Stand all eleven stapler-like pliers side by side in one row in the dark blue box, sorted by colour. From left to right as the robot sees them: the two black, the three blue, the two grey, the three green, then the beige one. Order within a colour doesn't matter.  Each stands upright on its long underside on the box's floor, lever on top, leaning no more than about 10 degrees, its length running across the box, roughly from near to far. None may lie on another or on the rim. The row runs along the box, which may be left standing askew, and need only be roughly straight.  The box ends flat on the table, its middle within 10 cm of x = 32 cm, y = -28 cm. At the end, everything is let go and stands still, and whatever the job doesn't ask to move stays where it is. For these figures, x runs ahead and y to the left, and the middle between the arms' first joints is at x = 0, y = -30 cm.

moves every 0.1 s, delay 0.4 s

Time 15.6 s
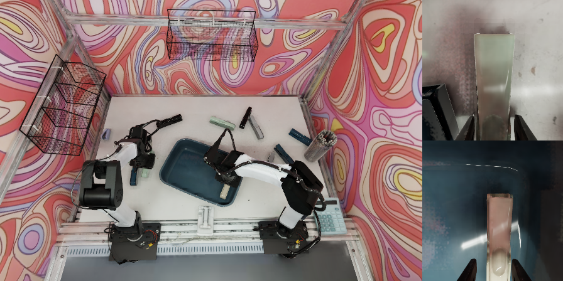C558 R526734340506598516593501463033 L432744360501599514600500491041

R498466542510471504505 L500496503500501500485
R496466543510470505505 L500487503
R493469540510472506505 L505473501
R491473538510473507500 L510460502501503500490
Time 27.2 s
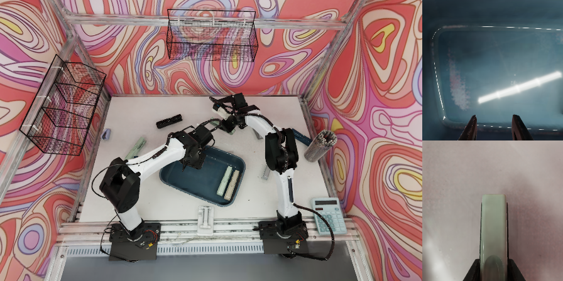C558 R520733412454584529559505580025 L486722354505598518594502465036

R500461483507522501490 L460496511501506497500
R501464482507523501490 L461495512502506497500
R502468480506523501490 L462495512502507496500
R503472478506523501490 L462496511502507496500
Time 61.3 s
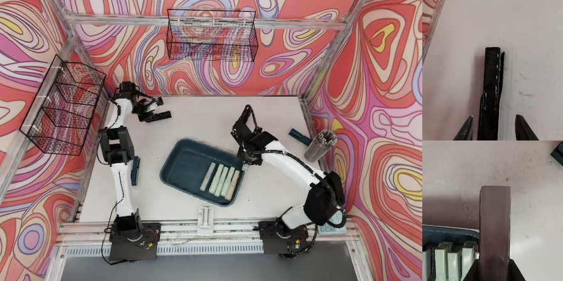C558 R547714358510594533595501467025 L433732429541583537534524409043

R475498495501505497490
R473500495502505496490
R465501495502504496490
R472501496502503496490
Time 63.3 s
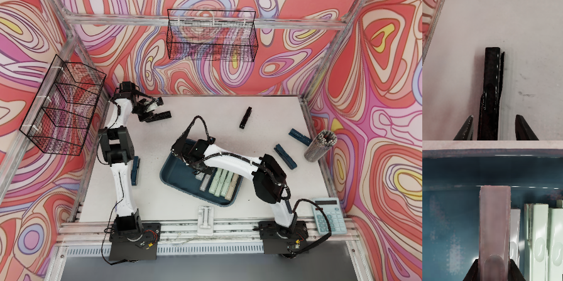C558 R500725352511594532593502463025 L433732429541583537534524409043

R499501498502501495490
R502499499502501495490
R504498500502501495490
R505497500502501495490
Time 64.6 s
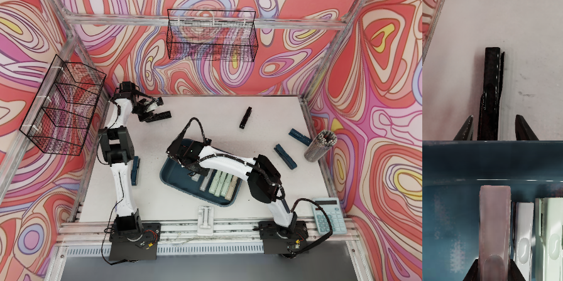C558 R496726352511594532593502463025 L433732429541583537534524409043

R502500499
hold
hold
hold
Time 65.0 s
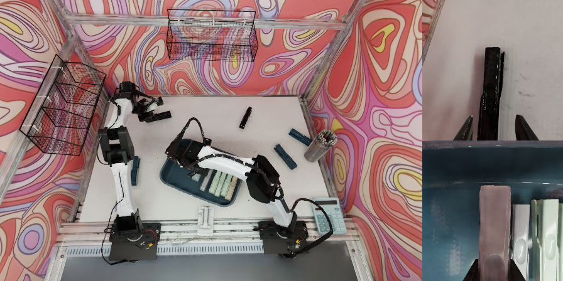C558 R497726352514593534593500463025 L433732429541583537534524409043

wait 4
R500506500
R498513500
R497522501
R495530501
R494534502
R494535502
R494529503 L501503503499502500500
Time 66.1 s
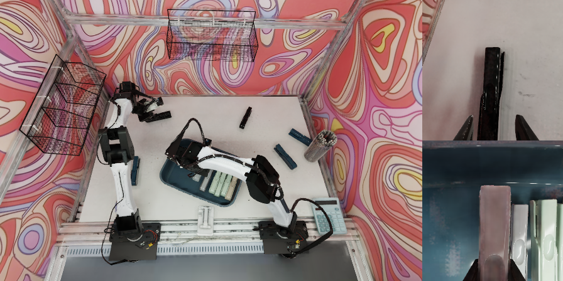C558 R497727352515593534593499463025 L433732429541583537534524409043

R495523503 L502507506499504500500
R499515501501500503490 L503514510500505500500
R503509499 L506529510498506499500
R507505497 L508544506495505499500
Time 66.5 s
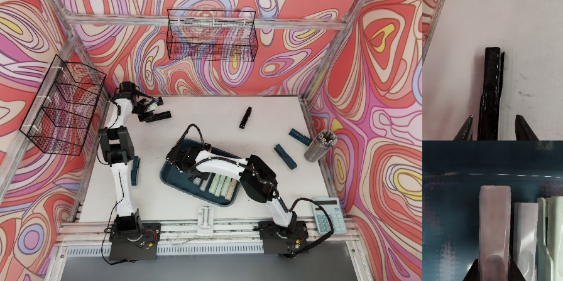C558 R498737351517593533593496463025 L433732429541583537534524409043

R508499497501500503490 L510548506495504498500
R508500497 L511543504495503498500
R507503498 L511534506498502498500
R504503499 L509523506
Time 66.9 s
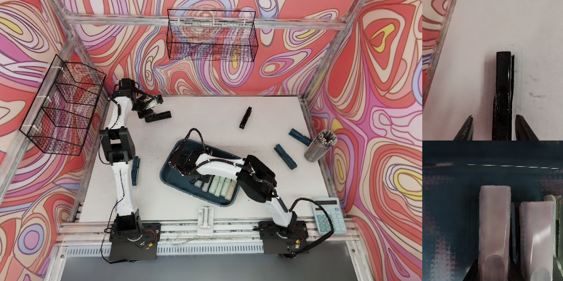C558 R499742350517593533593496463025 L433731433541582539531528409043

R504503499 L508516505
R504503499499500500514 L506516502499501499466
R504503499499500500508 L506517500498501498466
R504502499499500500506 L506517500498501498482
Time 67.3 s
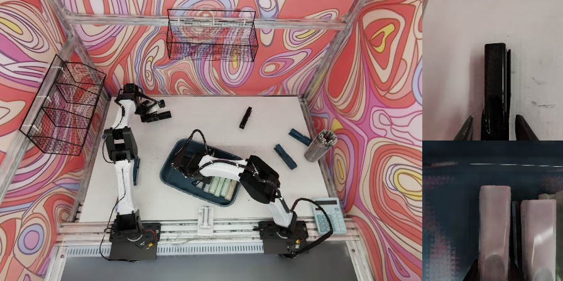C558 R501742350515593534593499462025 L434740433542584535529524407043

R504501499 L506517500498501498483
R503501499 L506517500498501498483
R504500499 L506517499
R504501499 L506517499498501498490
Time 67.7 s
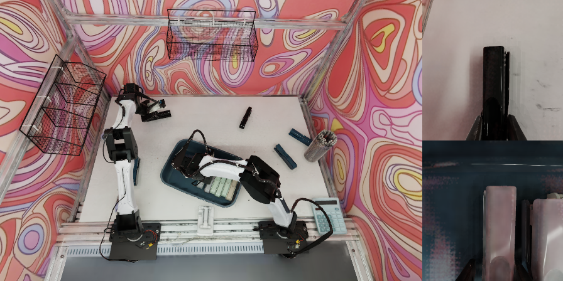C558 R501743350515593534593499462034 L434740434542583536529526408027

R503501499 L506517499498501499490
R504501499 L506517498497501499490
R504500499 L506508497497501499490
R504500499 L506498497497501499490
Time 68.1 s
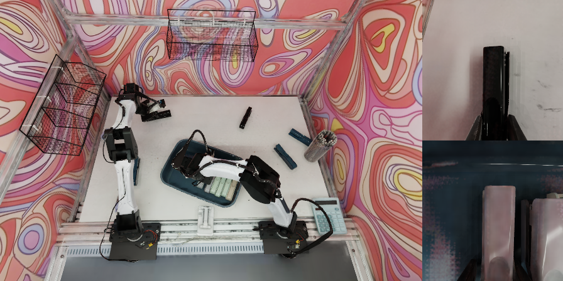C558 R501743350515593534593499462033 L434740434542583537529526408027

R504494499 L509487489497497499490
R504488499 L512476482497493499490
R504483499 L514468476498491499490
R504469499 L517449472501485500490
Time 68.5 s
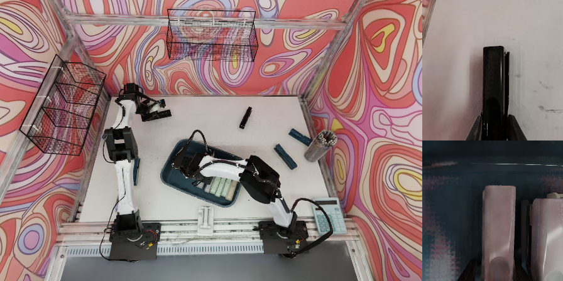C558 R501743350515593534593499462033 L435740435543583537529526408027

R503456500 L518438472505481501490
R505455506 L516440472506479501490
R509459513501500503500 L514446478507479501490
R513467516 L511459481506479501490
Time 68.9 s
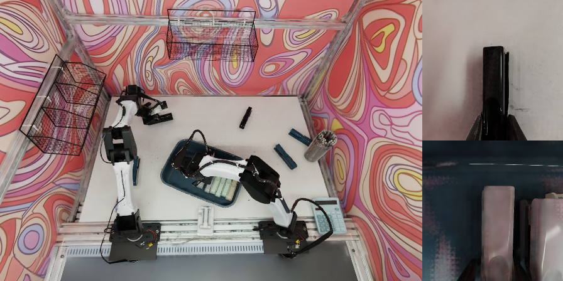C558 R501742350516593534593498462033 L439737426542585532533519408027

R512476515 L505476488504483501490
R514477521502499502500 L506483484503483501490
R515475527503498504500 L508483480504483501490
R520472534503499504500 L511480472504481501490
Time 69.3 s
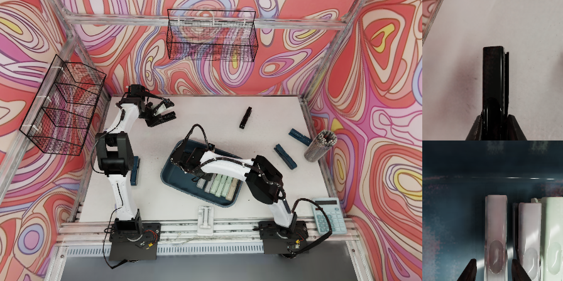C558 R502733351516593534593498462033 L446721414536584540547521414027

R516475530503499504500 L509477482506485501490
R515478530504498504506 L508478484507484501490
R514478532504497505506 L507485481506482501490
R515475537505497506500 L509491472504480501490
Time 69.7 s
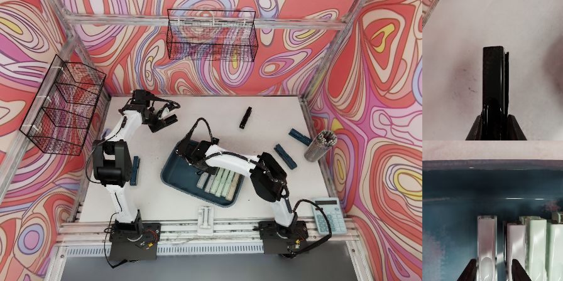C558 R507730357517593533592497461033 L450719404529586543558520421027

R511476532505498506500 L509489481504484500490
R511477533505498506500 L508486483506483500490
R510478535505497507500 L507488481506482500490
R513478540506497507500 L509491471505480501490
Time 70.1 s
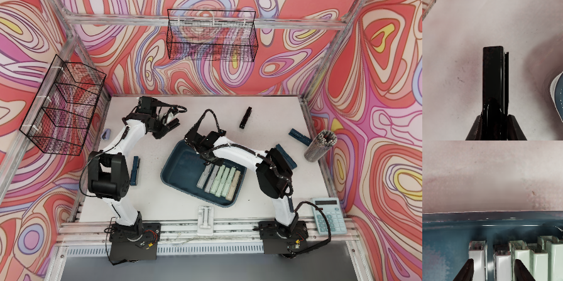C558 R514727365518593533591496460038 L455716394522586547567522429027

R510480534506497507500 L508490479505484500490
R510482535505497507505 L506491480506482500490
R509483536505496508505 L505496477505481500490
R510484541506496508500 L506500471504479501490
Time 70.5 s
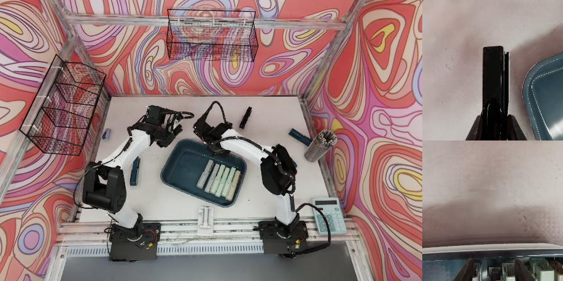C558 R521725374519592534591497459038 L460715384516586549574522437027

R507487534505497508500 L506496479505483500490
R508491535505497507500 L501504484505483500490
R508494538504496507500 L498514485504484501490
R511497544504496507500 L500522482504485501490
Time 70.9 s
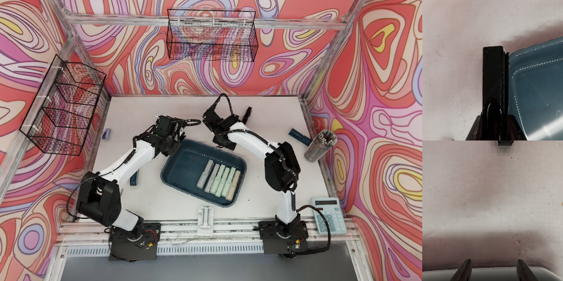C558 R528722383518592536591499458043 L466715374510585551581523446027

R507499536504497506500 L502512491505488500490
R509502536504497506500 L501504500507490499490
R508503537504496506500 L499500507509491498490
R510503545504496506500 L499506506508493499490
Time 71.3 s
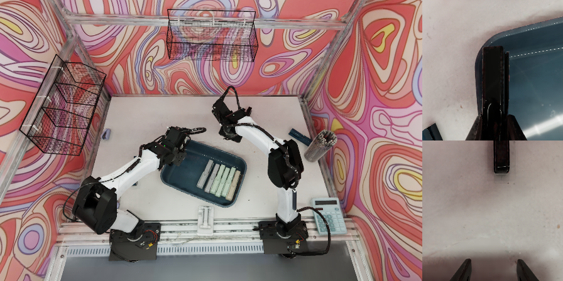C558 R534720393515591538590503458043 L469720364504586551585524454027

R507501537504496506500 L499504505507494500490
R510503537504496506500 L500497508506495500490
R510505537504496506500 L500493510506496500490
R511507545505496506500 L499493509506496500490
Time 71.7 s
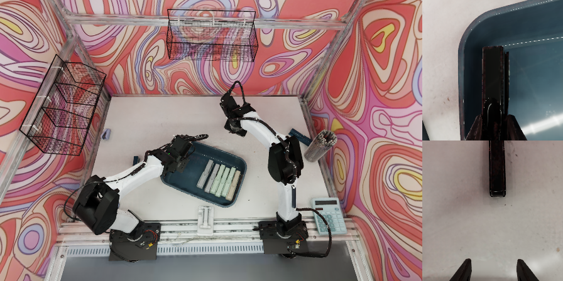C558 R540722401515591539590504457043 L470726360501586551588524459027

R506506537505496505500 L499494509506496500490
R508506534505496505500 L498494509505496500490
R505503531505496505500 L498494508505497501490
R503502534506496506500 L498495508505497501490
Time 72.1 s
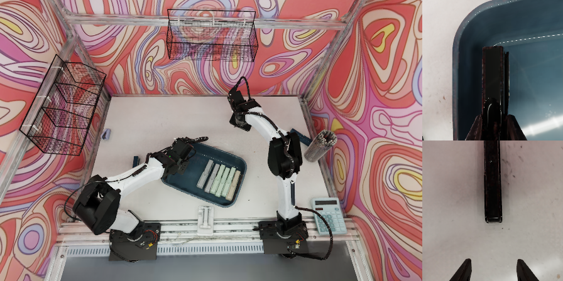C558 R546725411514591539590505456043 L470727360500586552588524460027

R503502532506496506500 L498495508505497501490
R504503527505497505500 L498495507505497501490
R502500523505497505500 L497495507504497501490
R499499522505497505500 L497495507504497501490
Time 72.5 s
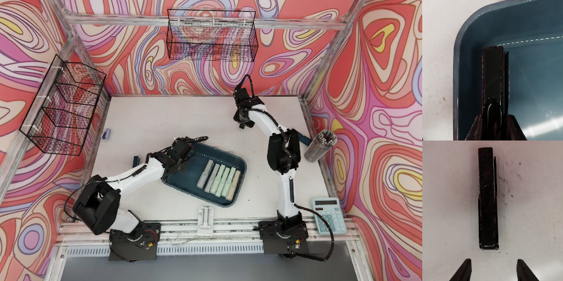C558 R551728418513591540590506456043 L471727360501585552589524461027

R497498521505496505500 L497495507504497501490
R498498521505497505500 L497495507504497501490
R500499520504497504500 L497495507504497501490
R501500520504497504500 L498495507504497501490
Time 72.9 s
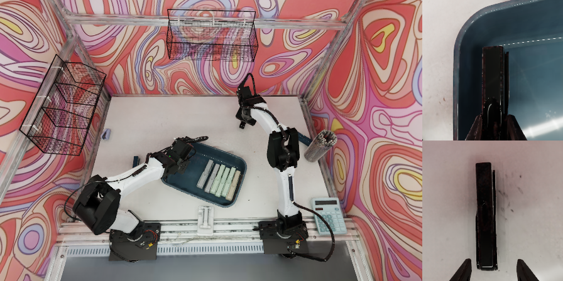C558 R554731423513591540590507456043 L471727360501585553589524461027

R500500519504497504500 L499496506504498501490
R499500515504497504500 L500497504503498500490
R498499513504497504500 L500498503
R496497512504497504500 L501498502
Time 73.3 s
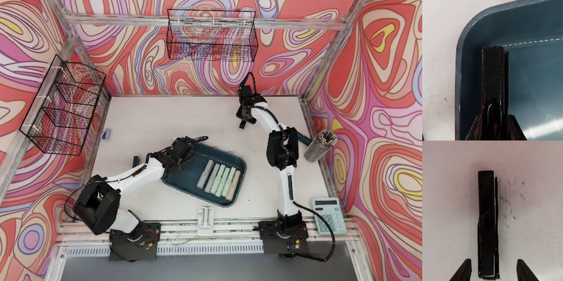C558 R554731425512590541590508457043 L470727361500584554589525462027

R496497512504497505500
R496497512504498505500
R496497512504498504500
R497497512504498504500
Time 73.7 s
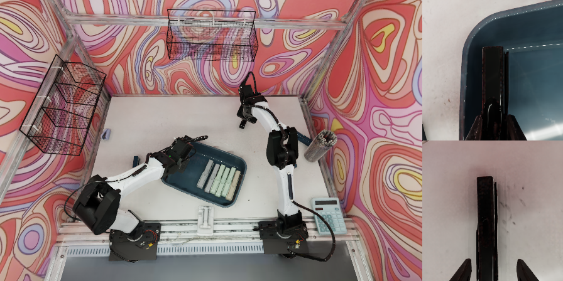C558 R555732427512590541590508457043 L470726362499583555589526464027

R497497512504498504500
R497497512504498504500
R497497512504498504500
R497497512504498504500
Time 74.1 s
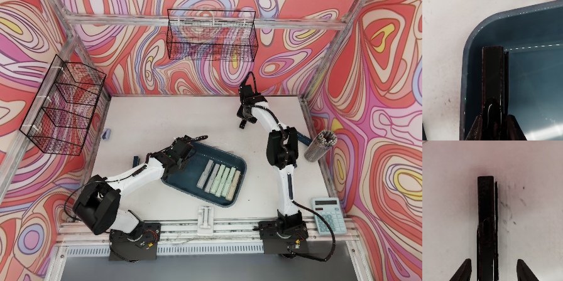C558 R555732427512590541590508457043 L470726362498583556590526464027

R497497511504498504500
R497498509503498503500
R497499505
R497499503
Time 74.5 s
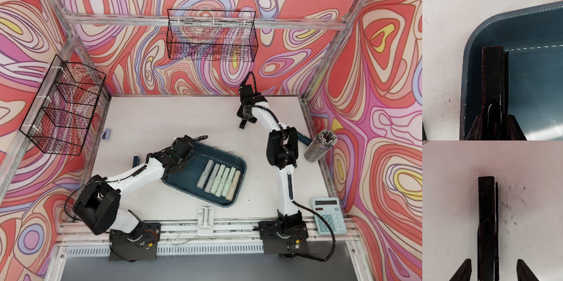C558 R555732427511590542590509458043 L470726362498583556590526464027

R498499502
R498500502
R498499502
R499499502
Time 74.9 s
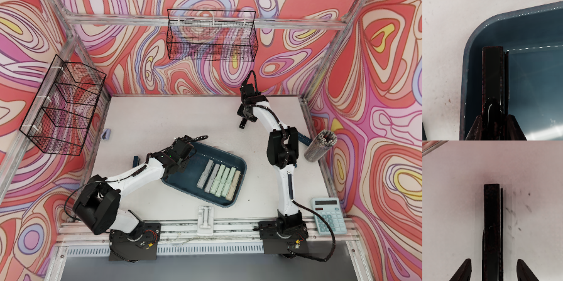C558 R555731429508589544590512459043 L470726362498583556590526464027

R499499502
R499500502
R499499502
R499499502
R499499502
R499500502
R499500502 L501506499
R499500502 L502512497
R500506506 L503520495
R502513510 L501528493
R502524512 L498534493
R502530512 L497535496
R500529510 L497531498
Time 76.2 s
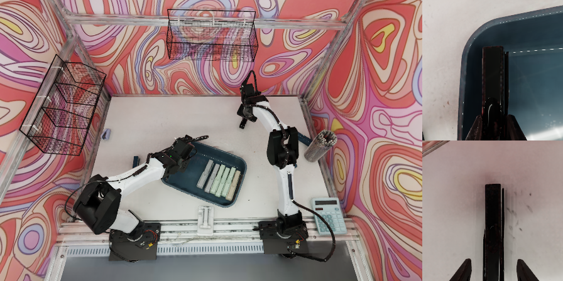C558 R554731429508589544590512459043 L471726363499582557590526464027

R498524508 L498526499
R498513505 L498520499
R499506503 L498518499
R499504500500500500467 L497515497
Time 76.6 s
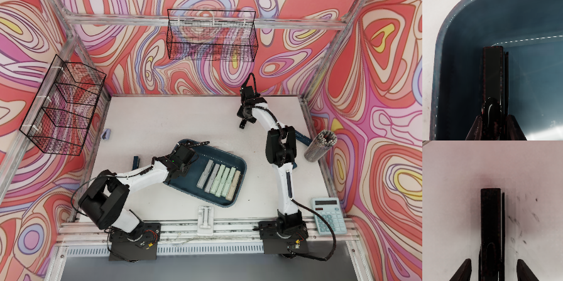C558 R555739432508590543590512459043 L472735361498583556589526464027

R500505498499500500467 L495515495
R500506497499500500482 L494516492496500502490
R500505497499500500485 L493516490495500502490
R500506497499500500485 L493516490495500503490
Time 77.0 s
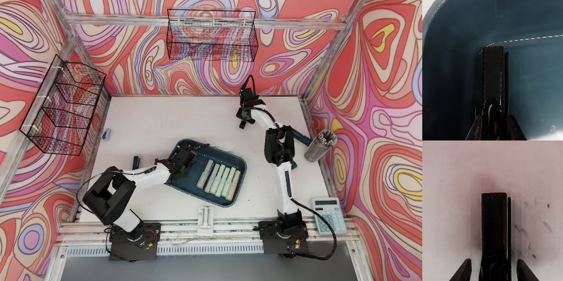C558 R555742435507589545590513459035 L472739362499581558590526465027

R500506497499500500485 L493516490495500503490
R500506497 L493516490495500503514
R500506497 L493516490495500503508
R500506497 L493516490495500502506
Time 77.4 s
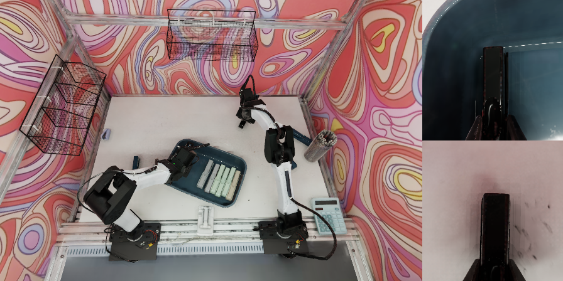C558 R555742435507589545590513459025 L473739363500580560590526466027

R500506496 L494510492496500501500
R500506496 L497504495
R500506496 L499501497
R500505496 L499501498
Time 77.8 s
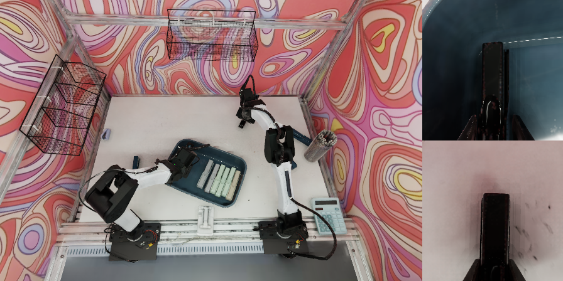C558 R555742435507589546590513460025 L472741362498581558590527465036

R500496496 L499501498
R500487495 L499501498
R493477488 L499501498
R485466480 L499501498
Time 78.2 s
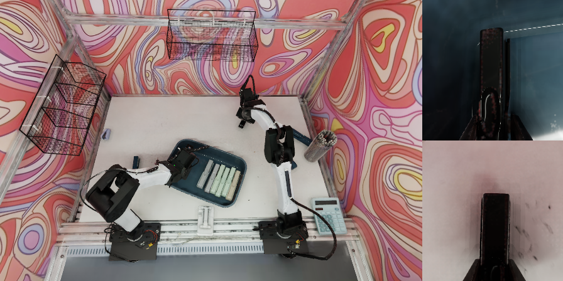C558 R555742435507589546590514460025 L471743361497582557590527465035

R482458477 L499501498
R476450471 L499496498
R473445470 L499490498
R475446468502501500490 L499485498
R484456476 L500484500
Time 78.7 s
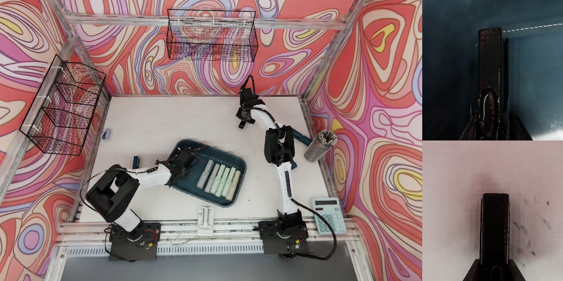C558 R554742433507590544591512459025 L471743361498583556590526465035

R481456469 L502471503
R475454461501503498490 L503460504
R471454456501502498490 L501453500502498498500
R468454456 L497454495500496497500
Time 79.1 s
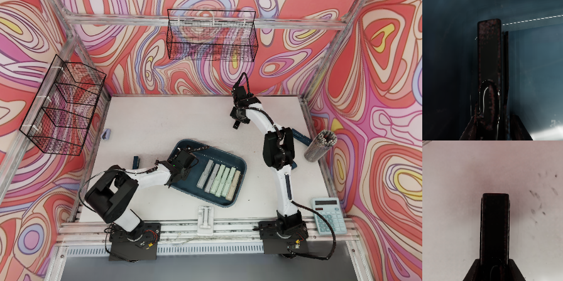C558 R544731425505590544592513462025 L471743360497584554589526464035

R473460459502503499490 L491460488498495498500
R489470471502504499490 L491473488497496499500
R491477471501505498490 L485478488496494499506
R487479467501504498490 L479480488495492497506
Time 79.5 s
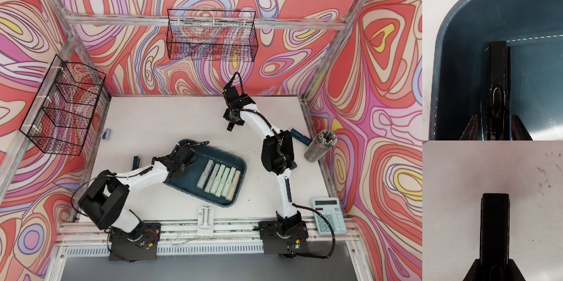C558 R534723416505590543592512463025 L471733361499583556590525465035

R481477463502504498490 L474477488495490496500
R483476468503503499490 L479478493497492495500
R482476469503503500490 L474484495497492495500
R485478469503504500490 L468491496496492495500
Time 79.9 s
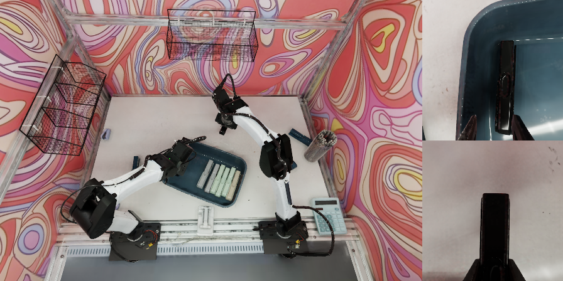C558 R526719407505590543592512464025 L469725357497585553592523468038

R483480466503504499490 L460493497495490495500
R489480471503504499490 L470496495496494496500
R485480469503503499490 L471500493495496497500
R485480469503504499490 L469504492495496497500
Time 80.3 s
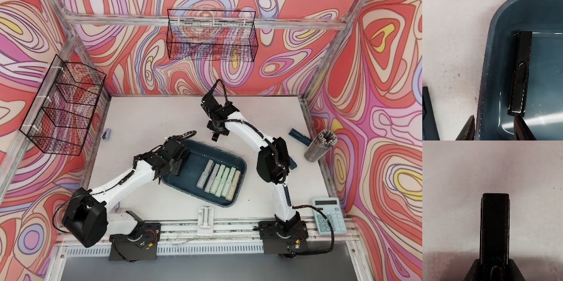C558 R517718398505590543593512465025 L461721355496587550596517477040

R482480465503504499490 L461503493495494496500
R487479472504503499490 L472501493496497497500
R485479472504503500490 L474503493497498497505
R485478473504504500490 L473507493496498496505
